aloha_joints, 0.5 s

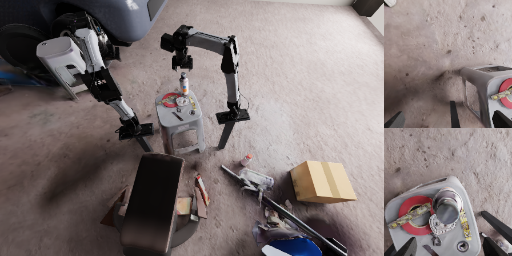R joints 56 107 109 -84 18 64, 252 -31 223, 33 -6 -94, -17 -99 1, 71. L joints 13 77 98 -83 6 11, 278 354 317, 47 0 -88, 0 -100 0, 94. Camera -519 50 820, 51 -9 -86, -18 -98 -1
[0.221, 1.344, 1.702, -1.452, 0.103, 0.188, 0.99, 0.979, 1.867, 1.908, -1.474, 0.315, 1.122, 0.75]

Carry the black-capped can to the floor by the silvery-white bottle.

[0.221, 1.345, 1.704, -1.452, 0.103, 0.189, 1.00, 0.951, 1.867, 1.783, -1.348, 0.314, 1.096, 0.75]
